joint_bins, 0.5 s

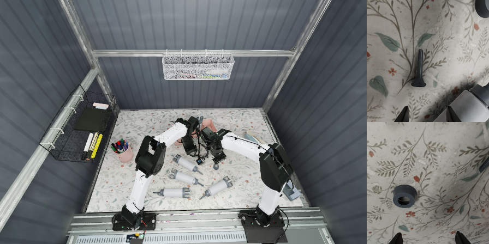R joints 38 106 79 -59 11 -80, 299 -115 77, 16 -12 -98, 88 46 9, 56. L joints -34 129 107 -65 17 42, 340 10 60, -12 -27 -95, -96 -20 18, 38. Camera -127 74 900, 64 -1 -77, -2 -100 0

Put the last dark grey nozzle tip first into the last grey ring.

128 129 126 131 128 128 151 128 130 124 133 127 131 104
